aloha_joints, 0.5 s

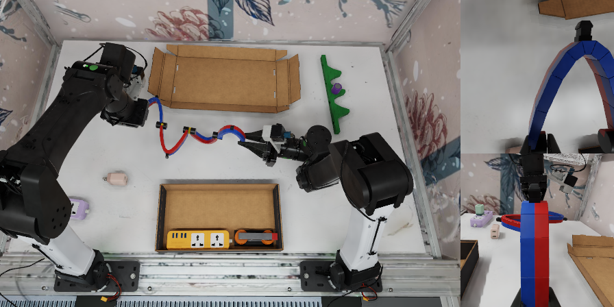R joints 16 119 37 85 -64 -6, 327 -55 122, 18 98 2, 97 -18 14, 18. L joints -11 104 89 -63 1 -1, 376 223 129, 19 -5 -98, -19 -98 1, 13. Camera -12 -4 847, 38 -2 -92, 0 -100 2
[-0.197, 1.823, 1.557, -1.097, 0.009, -0.023, 0.14, 0.287, 2.080, 0.646, 1.490, -1.122, -0.106, 0.19]

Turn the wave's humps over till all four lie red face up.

[-0.222, 1.820, 1.560, -1.101, -0.018, -0.049, 0.00, 0.287, 2.086, 0.639, 1.453, -1.117, 1.090, 0.00]
